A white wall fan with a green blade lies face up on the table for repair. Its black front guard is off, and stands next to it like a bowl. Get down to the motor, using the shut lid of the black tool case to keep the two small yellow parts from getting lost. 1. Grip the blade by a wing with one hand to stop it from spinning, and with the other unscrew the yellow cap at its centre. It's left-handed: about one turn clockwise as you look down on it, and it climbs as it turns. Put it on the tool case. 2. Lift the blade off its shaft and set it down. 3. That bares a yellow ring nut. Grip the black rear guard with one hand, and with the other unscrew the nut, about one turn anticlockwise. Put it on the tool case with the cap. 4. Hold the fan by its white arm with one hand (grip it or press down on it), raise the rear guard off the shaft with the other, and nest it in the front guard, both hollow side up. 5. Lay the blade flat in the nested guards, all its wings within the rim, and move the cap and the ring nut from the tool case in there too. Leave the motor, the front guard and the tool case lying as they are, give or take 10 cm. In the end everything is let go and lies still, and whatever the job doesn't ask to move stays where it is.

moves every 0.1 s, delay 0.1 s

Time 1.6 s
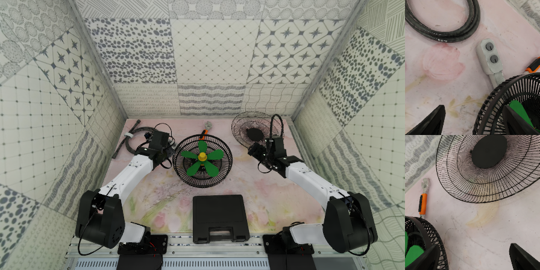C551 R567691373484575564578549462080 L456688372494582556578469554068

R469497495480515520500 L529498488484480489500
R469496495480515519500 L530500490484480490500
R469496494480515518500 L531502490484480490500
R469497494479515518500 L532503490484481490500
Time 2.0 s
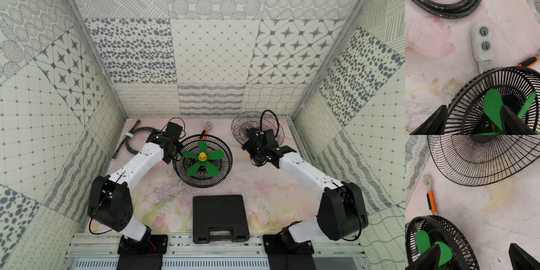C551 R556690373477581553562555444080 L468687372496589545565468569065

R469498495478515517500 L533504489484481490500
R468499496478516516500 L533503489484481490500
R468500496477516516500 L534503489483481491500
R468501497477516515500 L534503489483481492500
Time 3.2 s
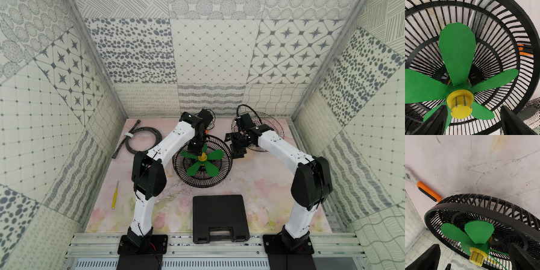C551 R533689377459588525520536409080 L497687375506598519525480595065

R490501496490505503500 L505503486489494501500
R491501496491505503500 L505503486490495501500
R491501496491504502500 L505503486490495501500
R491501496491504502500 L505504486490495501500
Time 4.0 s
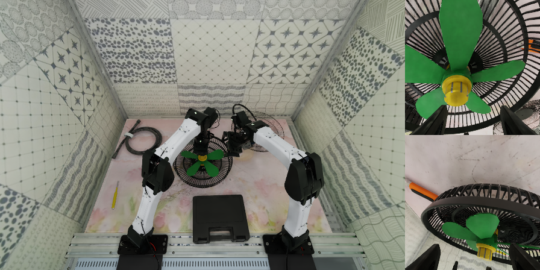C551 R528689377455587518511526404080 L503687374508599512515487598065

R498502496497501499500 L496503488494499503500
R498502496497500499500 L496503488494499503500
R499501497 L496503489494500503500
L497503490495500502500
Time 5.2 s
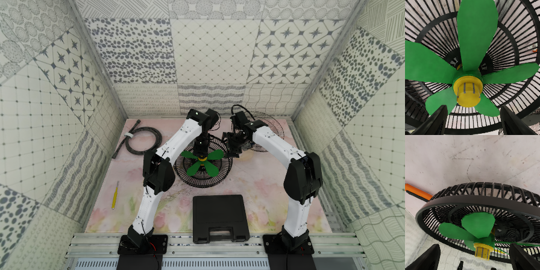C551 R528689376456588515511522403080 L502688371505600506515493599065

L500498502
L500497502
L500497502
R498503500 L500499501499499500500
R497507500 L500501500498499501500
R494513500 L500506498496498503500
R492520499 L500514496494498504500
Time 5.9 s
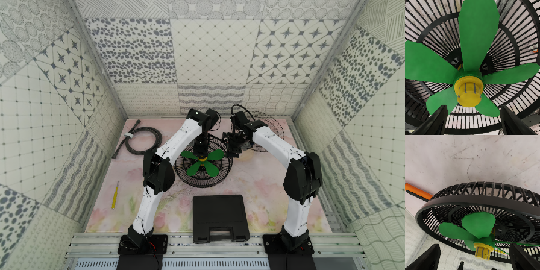C551 R527689376455588516511523403080 L502688371505600506514493599065

R494520498 L500515496493498504500
R494521499 L500517496495499504500
R495518502 L501514497497499502500
R495517502 L501514497
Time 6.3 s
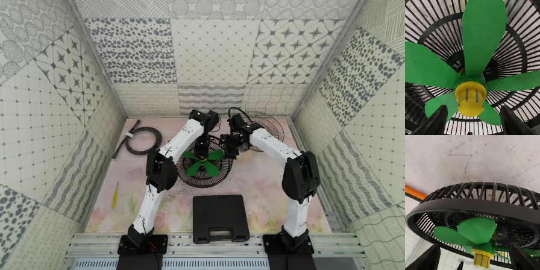C551 R525694376455588515512523403080 L501692370502600502512498599065

R497515500 L501511498
R497515499 L503505501
R497514499 L503499502
R497515499 L503498501
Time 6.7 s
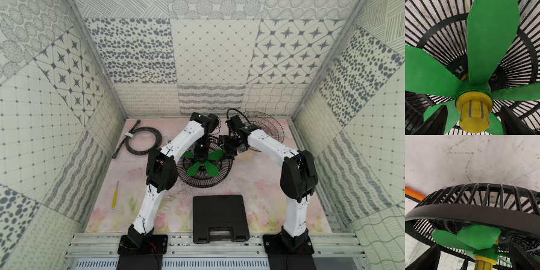C551 R523696377454587516511523403080 L501695369500600500512500599065

R498517500 L502498500
R498517500 L502498500
R500514499 L502498499
R501511498 L501498499
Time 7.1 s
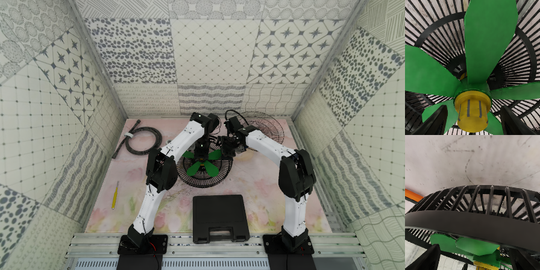C551 R522699378454587515512523403080 L501695370501600500512500599065

R502508498
R502508498
R502508498
R502507498
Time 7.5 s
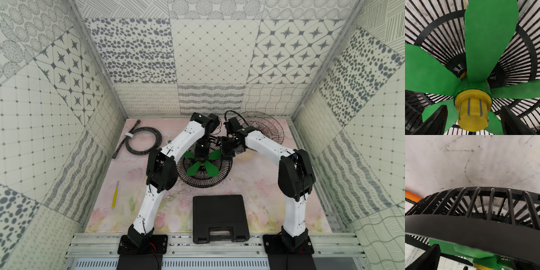C551 R522700377454588515511523403080 L502695370501600500512500599065

R502504499
R501502500
hold
L500498500
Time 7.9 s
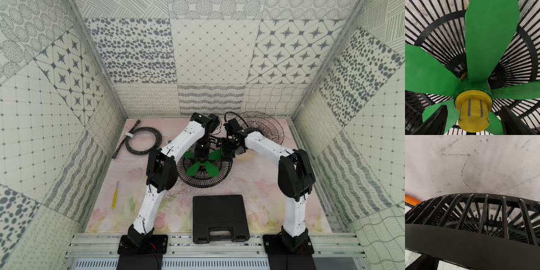C551 R522701377455588515511523403080 L502695369501600500512500599065

hold
hold
hold
hold
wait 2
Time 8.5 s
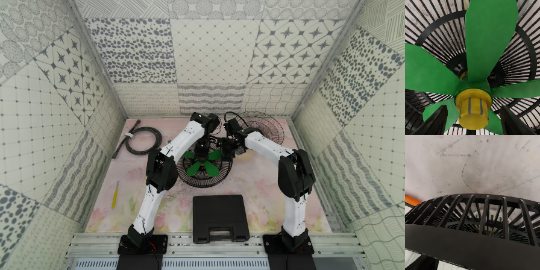C551 R522701377455588515511523403080 L502695369501600501512499599065

hold
R500499500500500500464 L500500500500500500460
R500500500500500500464 L500500500500500500460
R500499500500500500481 L500500500500500500473
R500499500500500500491 L500500501500500500489
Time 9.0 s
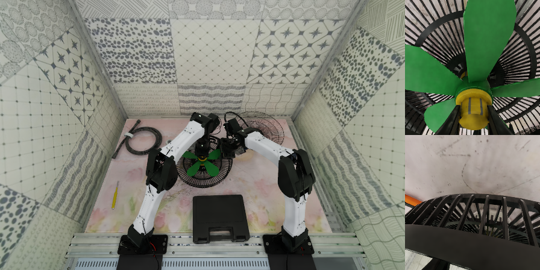C551 R522701377455588515511523403054 L502695369501600501512499599032

R500499500500500500491 L500500500500500500489
R500500500500500500491 L500500500500500500489
L500500500500523501490
L500500500500545501490
L500500500501564502490
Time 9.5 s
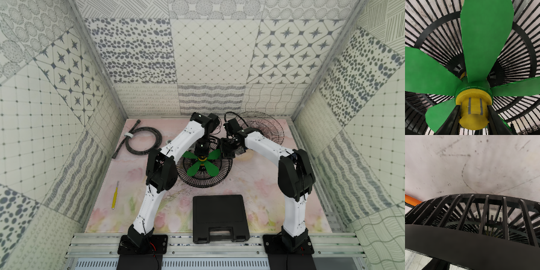C551 R522701377455588515511523403054 L502695370501600501525499597032

L500500500501574502490
L500500501501579502490
L500500501501582502490
L500500501501583502490
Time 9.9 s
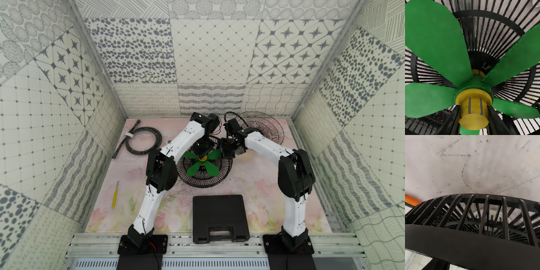C551 R522701377455588515511523403054 L502695370501600500582499558032

L500499501501583502490
L500499501501583502490
L500499501501584502490
L501500501501562501490
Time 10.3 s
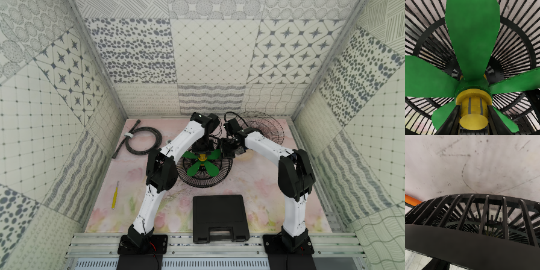C551 R522701377455588515511523403054 L502695370500600501600500494032

L501500502500539501490
L501500501500521500524
L501500501500511500524
L501500502500507500517
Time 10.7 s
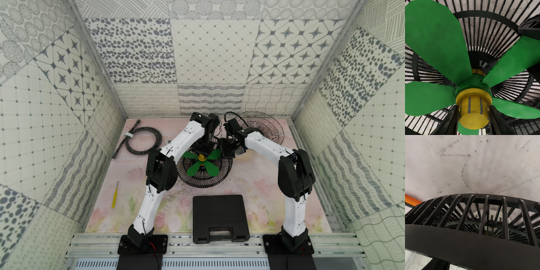C551 R522701377455588515511523403054 L502694370500600500589500455053

L501500502500504500500
L502500502
L502502502
L501504501499478500500
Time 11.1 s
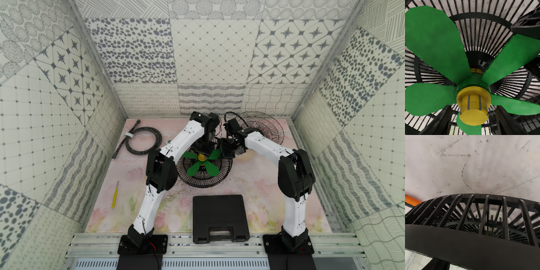C551 R522701377455588515511523403054 L503693370501600501587500452054

L500505501498455499500
L500505500498436499500
L501506500498425498500
L501506500498420498500
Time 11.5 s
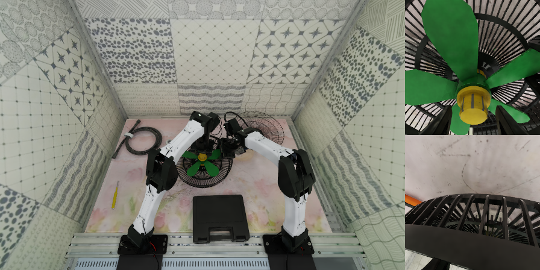C551 R522701377455588515511523403055 L502693371501600501600499494054

L500506500498417498500
L500506500498416498500
L500506500497416498500
L500506500497416498500
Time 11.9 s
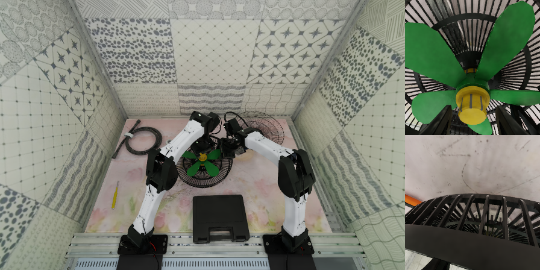C551 R522701377455588515511523403055 L502693370501600502576498565054

L500506499497415498500
L500506500497437499500
L500506499498460499500
L500505499498478500466
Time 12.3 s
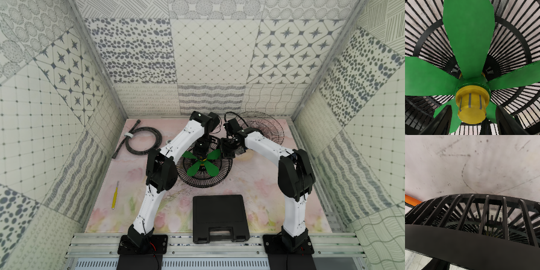C551 R522701377455588515511523403055 L502693370501600502523498597054

L500506499498488500466
L499506499498492501481
L500506500499494500489
L500506500499496500490
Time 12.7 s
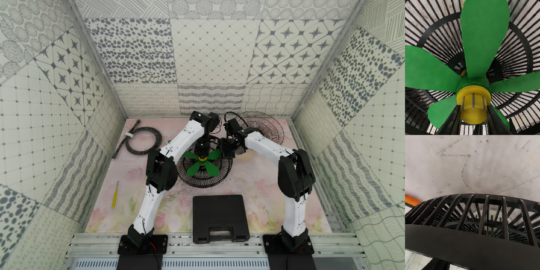C551 R522701377455588515511523403055 L502693370501600501514499599031

L500506500499498501490
L500505500499522501490
L500505500500545502490
L500505500500565502490
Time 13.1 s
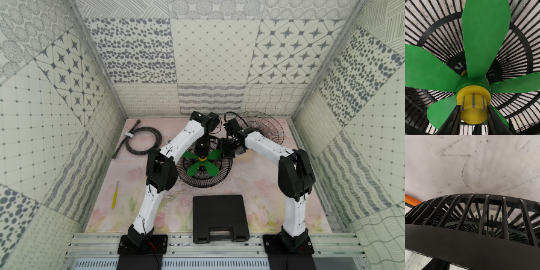C551 R522701377455588515511523403055 L502693370501600501519499598031

L500504501500575502490
L500504501501580502490
L500504501501583502490
L500504501501584502490
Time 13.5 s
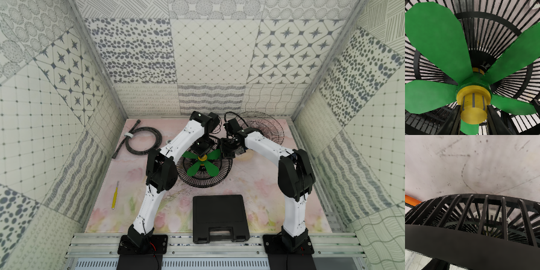C551 R522701377455588515511522403055 L502693370501600501581499558031

L500504501501584502490
L501504501501585502490
L501504501501585502490
L501504501500563502490
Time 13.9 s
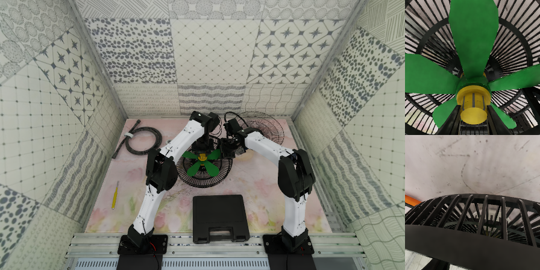C551 R522701377455588515511522403055 L502693370501600501599499485031

L501504501500540501490
L501504501500522501524
L501504501499512501524
L501504501499508500517
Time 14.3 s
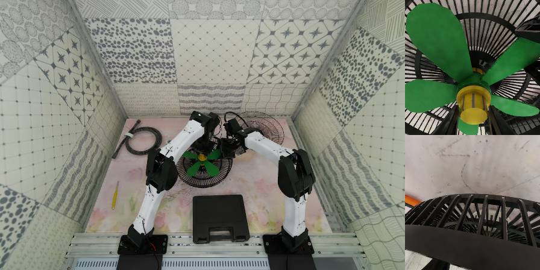C551 R522701377455588515511522403055 L503693370500600501590500456053

L501503501500506500500
L500499501501504500500
L500497501
L500497501500478499500
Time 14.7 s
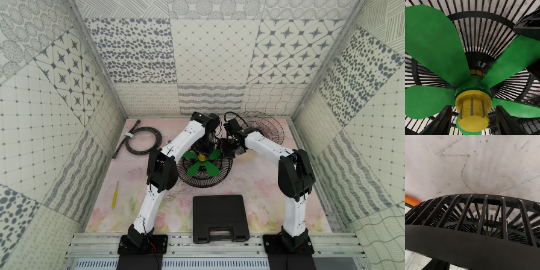C551 R522701377455588515511522403055 L503695370500600500587500451053

L500497501500454499500
L500497501500435498500
L500498500499425498500
L500499500499420498500
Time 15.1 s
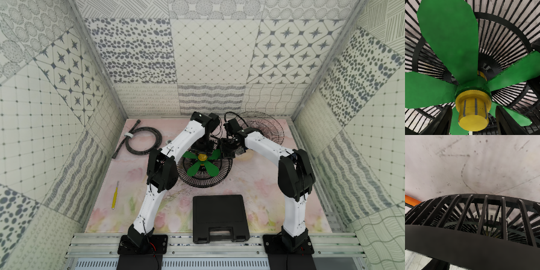C551 R522701377455588515511522403055 L502694371500600500599500486053

L500499500499417498500
L500499500499416498500
L499499500499416498500
L499499499499415498500
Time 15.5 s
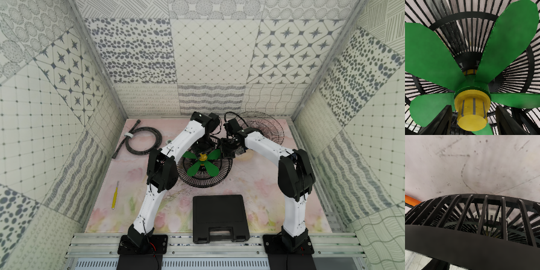C551 R522701377455588515511522403055 L502694371500600501582499557053

L499499499498415498500
L498499498498437499500
L498499498498460499500
L498498497499478500466
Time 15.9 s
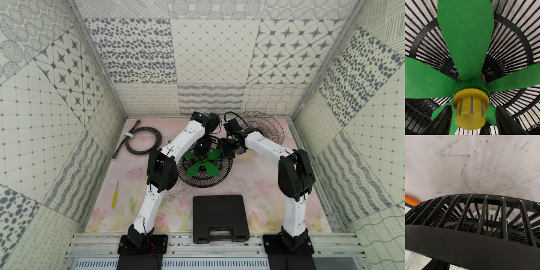C551 R522701377455588515511522403055 L502694370501600501527499596053

L498499497499487500466
L498499497499492500481
L498499500500494500489
L499499500500496500489
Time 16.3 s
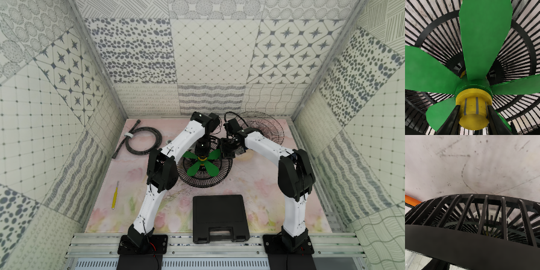C551 R522701377455588515511523403055 L502694370501600500514500599031

L499499500500498500489
L499498499501522501490
L499498499501545501490
L499498499501565501490
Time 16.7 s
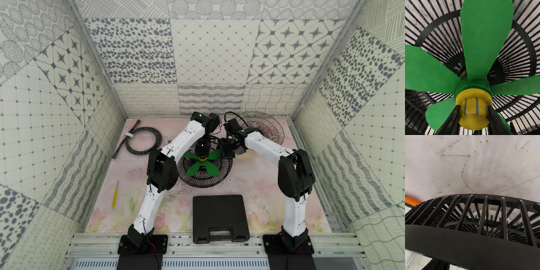C551 R522701377455588515511523403055 L502694370501600500524500597031

L499498500501575502490
L499498500502580502490
L500498500502583502490
L499498501502584501490
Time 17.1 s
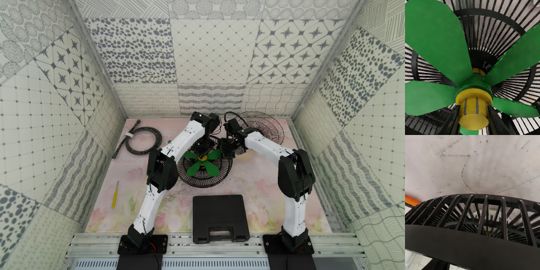C551 R522701377455588515511523403055 L502694370501600500575500566031

L499498502502585501490
L500498502502585501490
L501498502502585501490
L501498502502563500490
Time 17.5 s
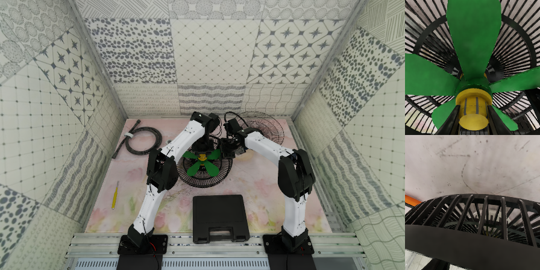C551 R522701377455588515511523403055 L502694370500600499599500485031

L501498502502540500490
L502495502502522499490
L502492502502513499490
L501489502502508498490
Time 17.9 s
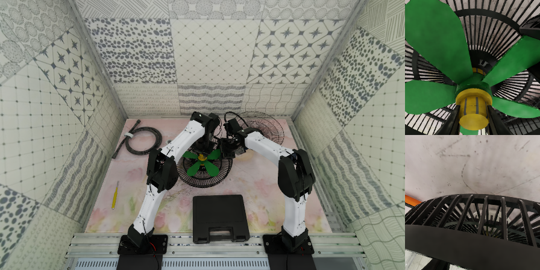C551 R522701377455588515511523403055 L502694370500600500590500456031

L502488502502506498490
L502489501502504498490
L502491501502504499490
L501493502502503499490
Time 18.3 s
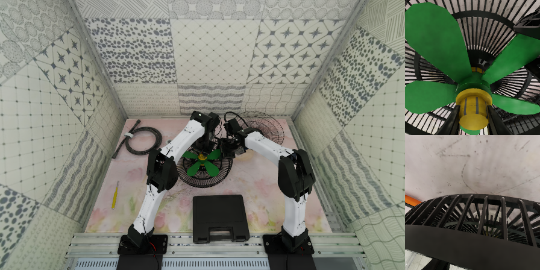C551 R522701377455588515511523403055 L502693370500600500589500454031

L501492502502503499490
L501493502502503499490
L501493502502503499490
L501495502
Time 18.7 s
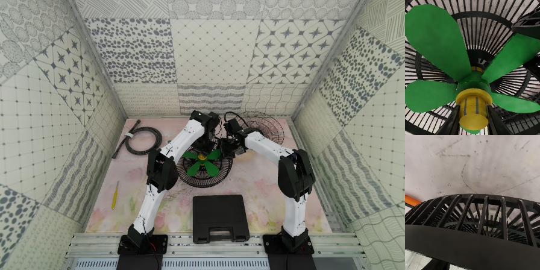C551 R522701377455588515511523403055 L502692370500600500588500453031

L501496502
L501497502
L502498502
L502498501
